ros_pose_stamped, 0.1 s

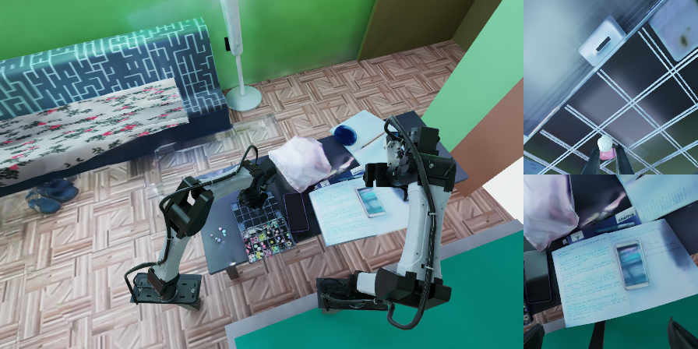R 277 -349 310, 47 1 -88, 2 -100 0, 92. L 309 38 16, -2 0 -100, -39 -92 1, 11. Camera -142 -20 993, 52 2 -85, 3 -100 -1
right_pose: {position: {x: 0.2775, y: -0.3488, z: 0.3104}, orientation: {x: -0.970, y: -0.009, z: -0.242, w: 0.003}}
right_gripper: {position: 0.0918}
left_pose: {position: {x: 0.3087, y: 0.0379, z: 0.0158}, orientation: {x: 0.980, y: -0.199, z: -0.012, w: 0.001}}
left_gripper: {position: 0.0105}

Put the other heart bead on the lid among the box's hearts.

right_pose: {position: {x: 0.2775, y: -0.3487, z: 0.3106}, orientation: {x: -0.970, y: -0.010, z: -0.243, w: 0.003}}
left_pose: {position: {x: 0.3035, y: 0.0297, z: 0.0559}, orientation: {x: 0.980, y: -0.200, z: 0.009, w: 0.009}}
left_gripper: {position: 0.0000}
